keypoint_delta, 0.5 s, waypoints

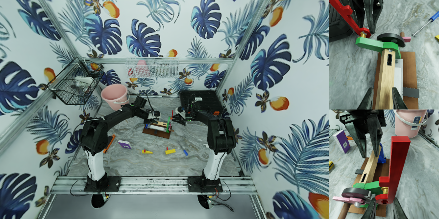R 73 688 466, -93 34 13, 14 1 99, 25. L -56 686 446, 74 67 3, -13 18 -98, 28. Camera 808, 0 78 63, 100 0 0

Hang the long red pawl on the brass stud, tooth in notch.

R500500500504500525496500475 L500500501501501499502497508
